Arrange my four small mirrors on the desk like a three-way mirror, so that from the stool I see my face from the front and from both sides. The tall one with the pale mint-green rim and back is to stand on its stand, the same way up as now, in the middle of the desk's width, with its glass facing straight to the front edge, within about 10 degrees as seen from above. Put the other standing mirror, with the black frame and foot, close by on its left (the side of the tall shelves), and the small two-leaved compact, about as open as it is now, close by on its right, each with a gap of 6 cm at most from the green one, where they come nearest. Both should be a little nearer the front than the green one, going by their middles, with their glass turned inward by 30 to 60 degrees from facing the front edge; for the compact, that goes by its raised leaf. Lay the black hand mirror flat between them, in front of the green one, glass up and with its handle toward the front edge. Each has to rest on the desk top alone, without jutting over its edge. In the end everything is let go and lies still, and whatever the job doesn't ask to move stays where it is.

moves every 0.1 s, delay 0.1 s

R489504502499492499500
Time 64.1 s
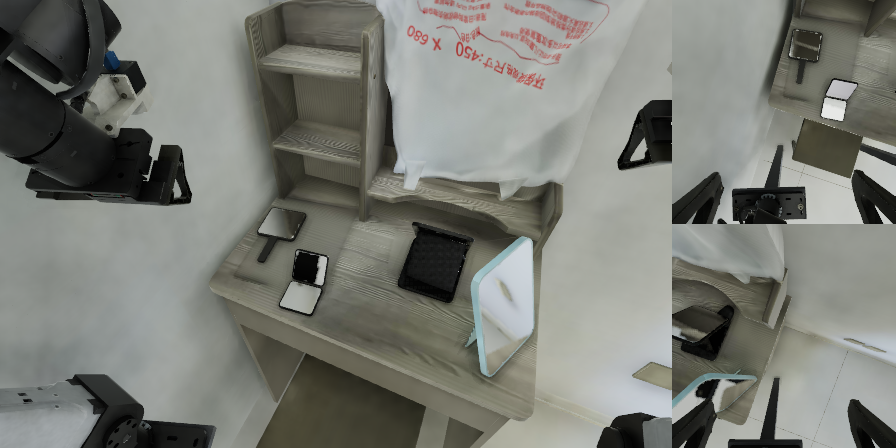C545 R595559337504588547600499493093 L442559328504588548599501490093

R477509503498485498500
R460516505496472497500
R448520506495464496500
R442521506495459496500
R440523507496457496500
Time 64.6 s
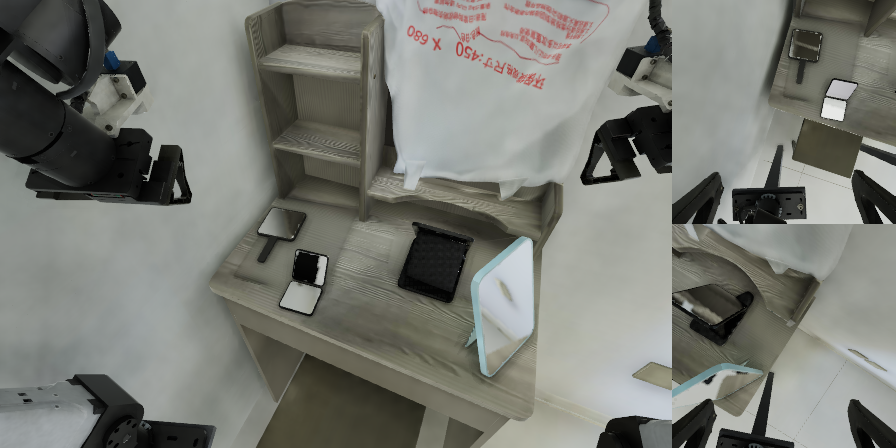C545 R582564338495590542598496520093 L442559328504588548599501490093

R440525507496456495500
R439525507497455495500
R439524507498455495500
R439524506498455495500
R438525504499456494500
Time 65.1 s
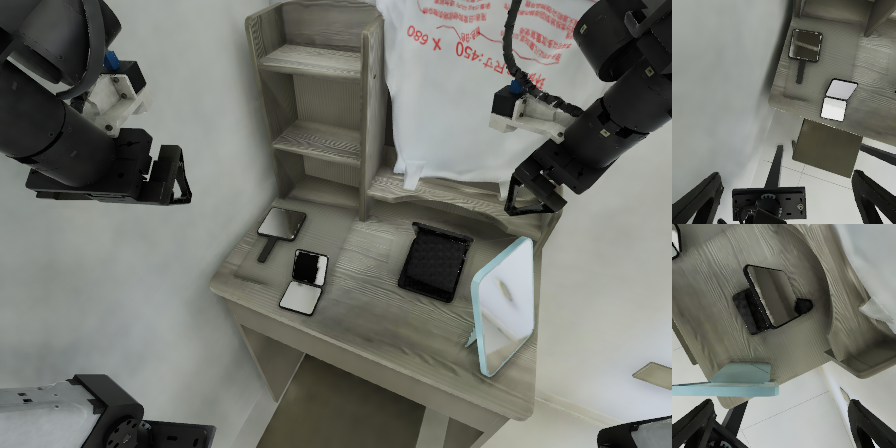C545 R559573341481593530572492569093 L442559328504588548599501490093

R437526503500455494500
R437525501502456494500
R438524501503456494500
R438524500504457493500
R439523501506456492500
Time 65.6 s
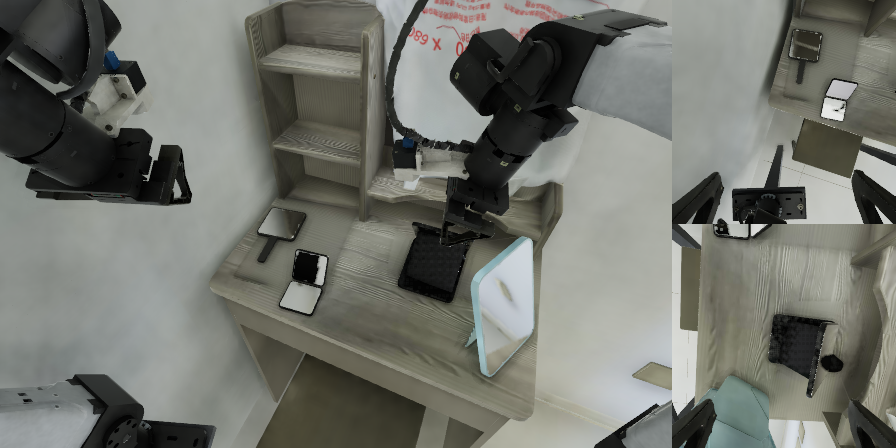C545 R534585341476596516522489597093 L442559328504588548599501490093

R440522501508457490500
R442522500509457489500
R443524499509457488500
R445525498509457487500
R447527496509457485500
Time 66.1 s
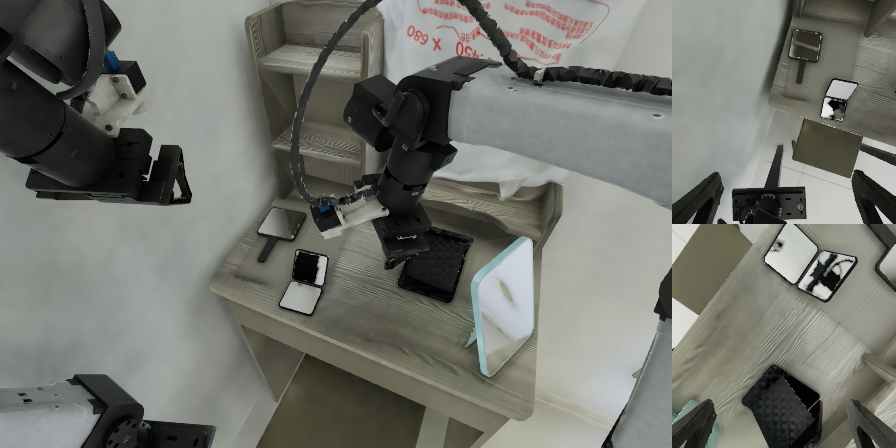C545 R509596341481597512466482592093 L442559328504588548599501490093

R449527495509458484500
R450529494509458483500
R452530493509458482500
R460530493508462482500
R467530492507465482500
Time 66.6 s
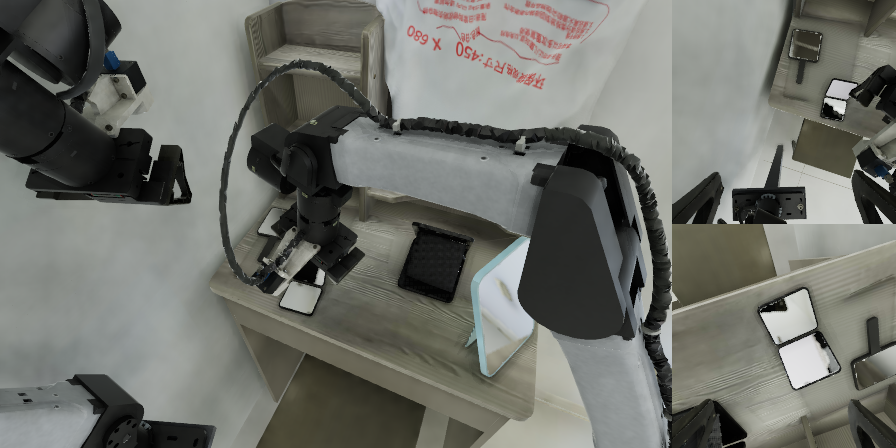C545 R484607339489598517422481559093 L442559328504588548599501490093

R481526494504474484500
R491522496502481486500
R502514496500488489500
R507508496499493492500
R508504494499496493500
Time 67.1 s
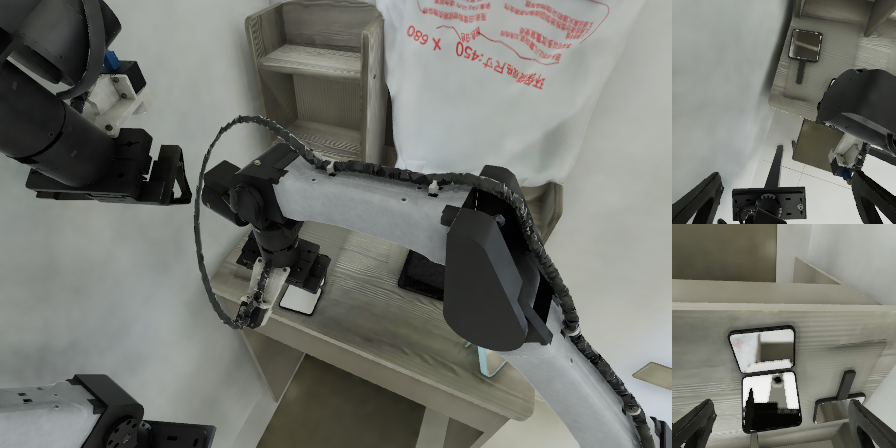C545 R474616339495598521407488534093 L442559328504588548599501490093

R507504494498497494500
R507504493498498495500
R506504493498498495500
R506504494498498496500
R504504495498499496500
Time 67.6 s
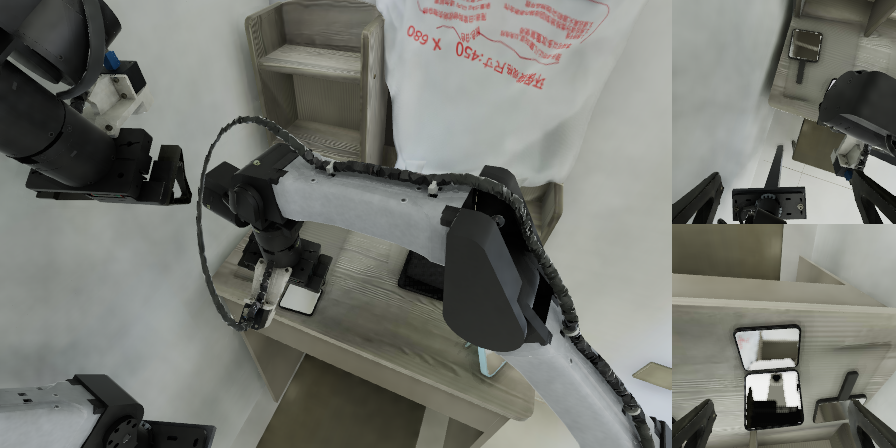C545 R475616339497598521406490532093 L442559328504588548599501490093

R503503497
R502502499
hold
hold
hold
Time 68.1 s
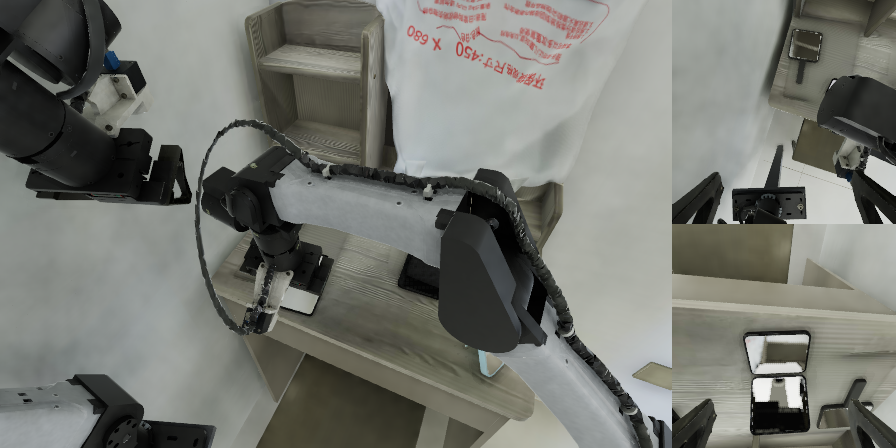C545 R476617337500598519405494532093 L442559328504588548599501490093

hold
R500506502499500498500
R501513503497500495500
R502525506497500495500
R505534507498500495500
R507534506498500496500
R503531507
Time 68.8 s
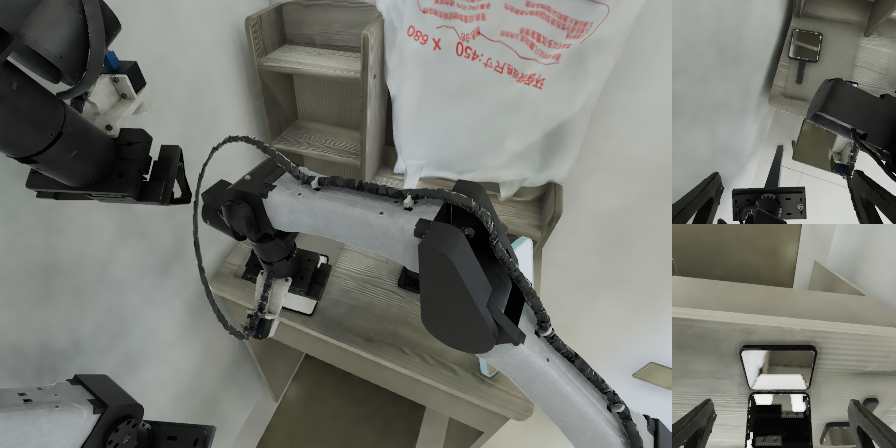C545 R476623338505598517405499531093 L442559328504588548599501490093

R500526508
R500522508
R500514508
R500509508
R501507507
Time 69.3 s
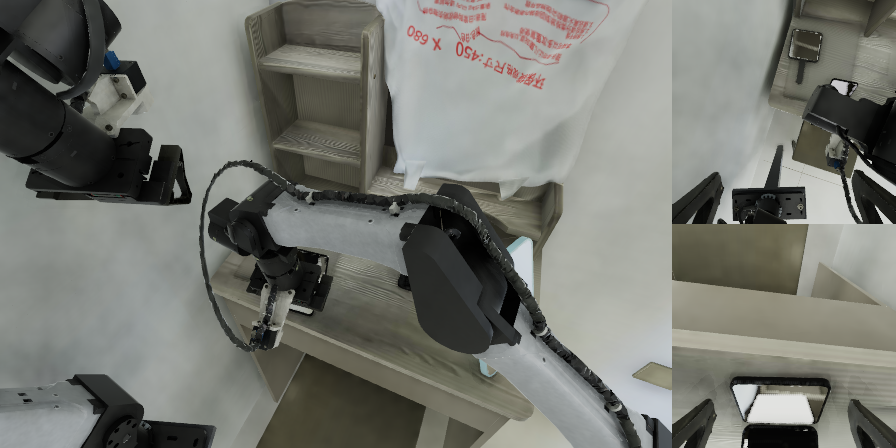C545 R476630338506598516405500530093 L442559328504588548599501490093

R503506507
R503506506
R504507506
R504506505
R503505503
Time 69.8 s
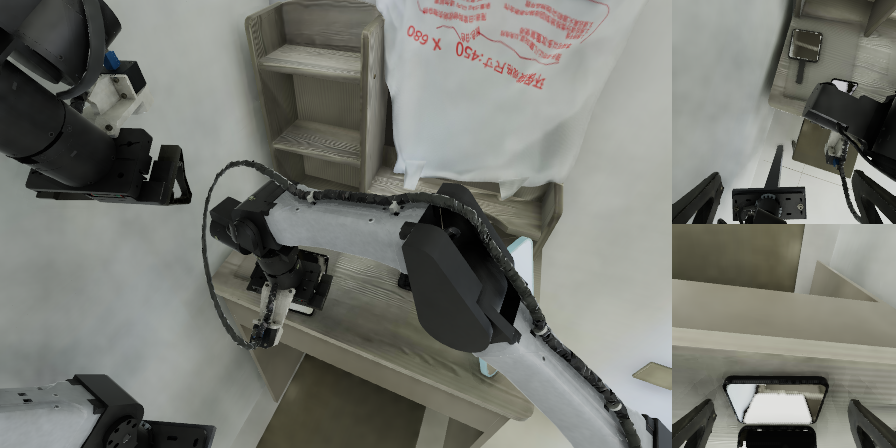C545 R476632339505598517405500531093 L442559328504588548599501490093

R500502501
hold
hold
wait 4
R499499499500499500460
R499499499500499500460
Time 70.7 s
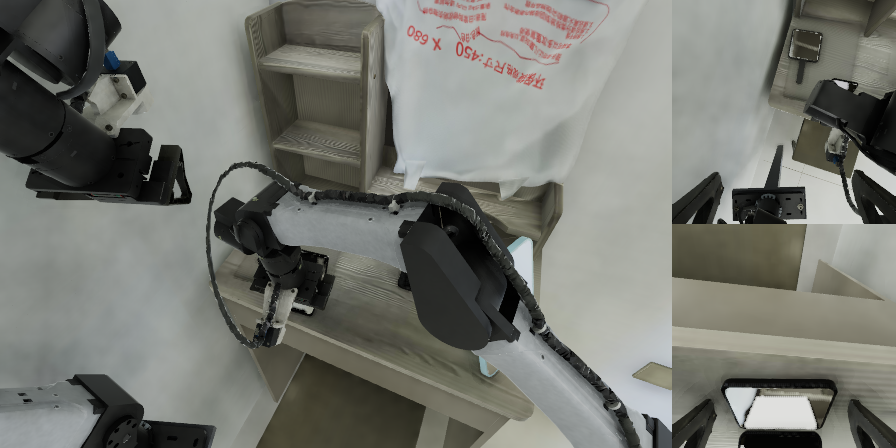C545 R477632340505598517405500531085 L442559328504588548599501490093

R500499499500500500460
R501499500500500500460
R501499500500500500460
R500499500500500500460
R500492499
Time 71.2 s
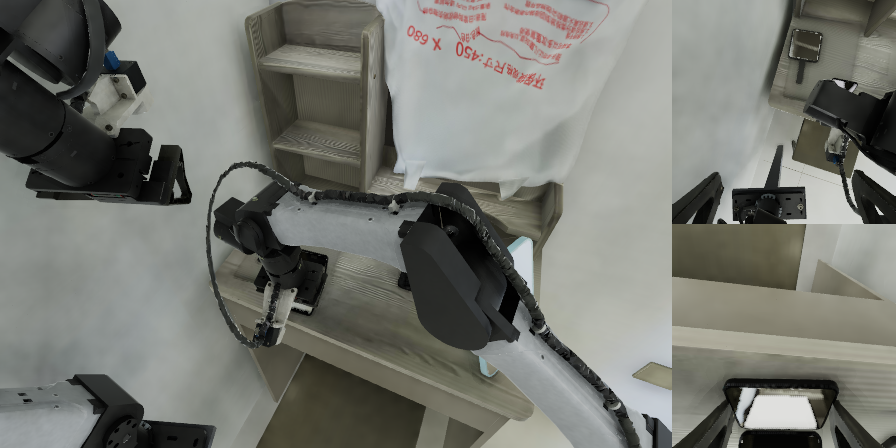C545 R477632340505598517405500531067 L442559328504588548599501490093

R501484499
R501477500
R501473500
R502479499
R503488498
R505496497
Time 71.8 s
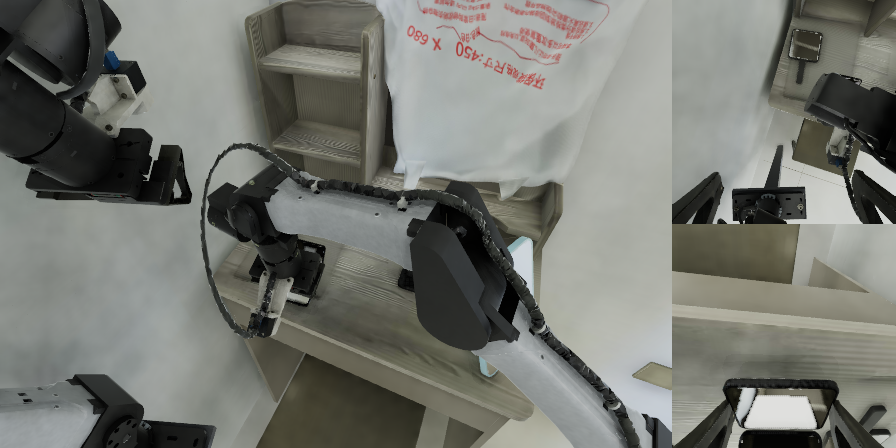C545 R476626340504598518405498531067 L442559328504588548599501490093

R503496498
R502496499
R501496499
R501496500
R500496500
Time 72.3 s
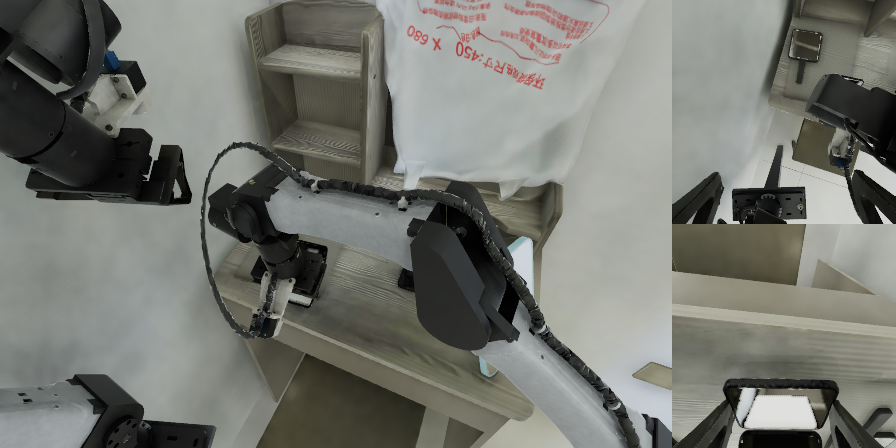C545 R477626340506598516405500531067 L442559328504588548599501490093

R499496500
R499496500
R499496501
R499497501
R499497501
R499497501
R499498501
R499498500
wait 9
R505499496
R511499492
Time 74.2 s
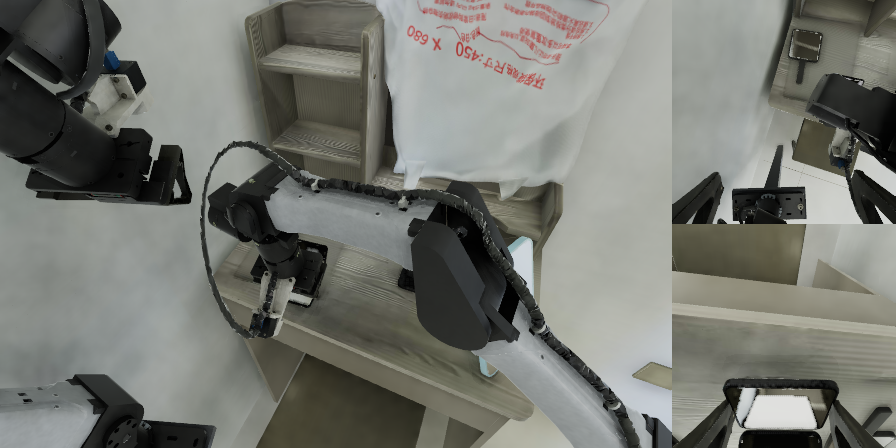C545 R477625340506598516405500531067 L442559328504588548599501490093

R522498485
R527495481
R532494477502500503490 L514506504500498495482
R532494475502500504490 L528511509500496490482
R534497472502500505490 L549521515498491482460
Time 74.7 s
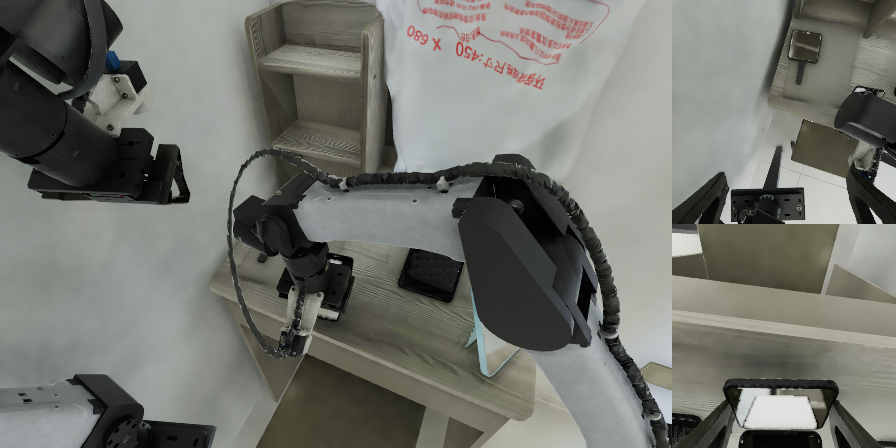C545 R490625331509599514405504531067 L443560329505588548600500490081

R536499470502500504490 L563526521497487475470
R540500467502500504490 L572528526495482471474
R541500465502500504490 L576526528495478468489
R539501467502501503490 L579522528494476467494
R535501469501501503490 L579522527492475466500
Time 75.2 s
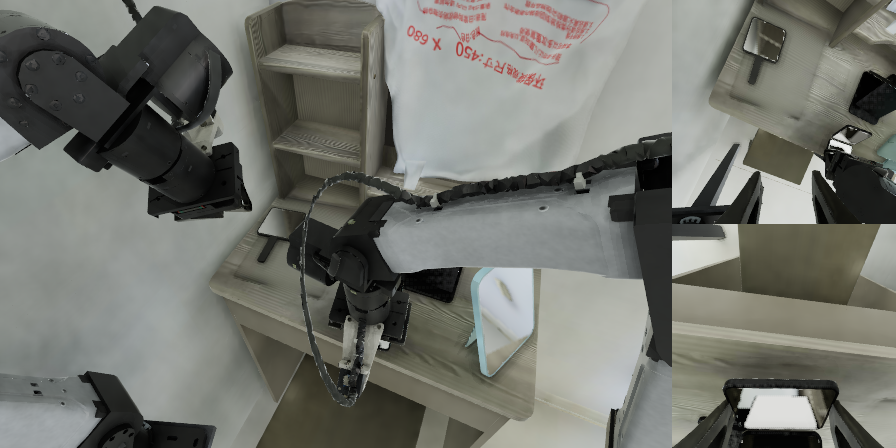C545 R511623317507599515405502530067 L466572335520588544597475506037

R524502478 L578521527490474467500
R519504483 L578522527488473467500
R508505491 L578522526486473468500
R503506494 L577523525485473468500
R499505496 L576521524484473469500
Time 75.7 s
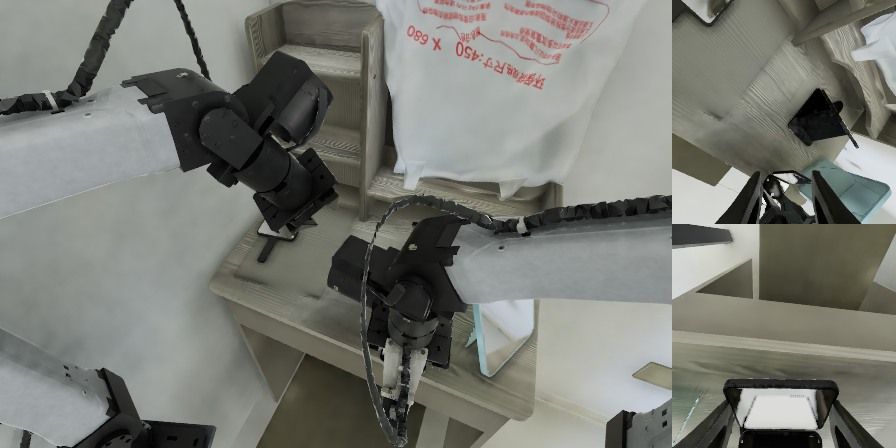C545 R520622310505598517405500531067 L494584345536585540577449539037

R499505496 L576517524484474469500
R500505496 L573511524485476471500
R500505496 L569508523486478473500
R501505497 L554505519489484479500
R500503498 L541504514492488484500
